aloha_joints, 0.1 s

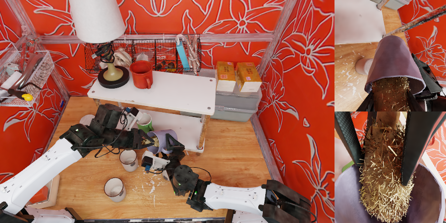R joints 65 72 28 47 45 -63, 255 -39 244, 94 34 4, 14 -46 87, 78. L joints -38 77 76 -43 29 -35, 240 18 273, 20 -77 -60, -34 -63 70, 41. Camera -126 -55 882, 64 0 -76, -1 -100 -1
[-0.668, 1.340, 1.332, -0.752, 0.501, -0.617, 0.44, 1.126, 1.258, 0.481, 0.825, 0.777, -1.095, 0.83]

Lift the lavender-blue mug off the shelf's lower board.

[-0.725, 1.326, 1.332, -0.791, 0.292, -0.052, 0.33, 1.128, 1.258, 0.484, 0.814, 0.771, -1.093, 0.72]
